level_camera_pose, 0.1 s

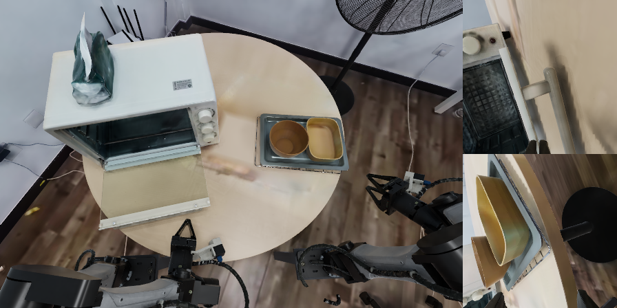R 451 652 190, -39 56 73, 33 82 -46, 55. L -121 668 67, 1 39 92, -19 91 -38, 4. Camera 722, 1 91 40, 100 -1 0
R613663297461556573533582454055 L470667267501539592481591462004

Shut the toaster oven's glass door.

R612657296460553575529585456093 L467666266503539592498592461003
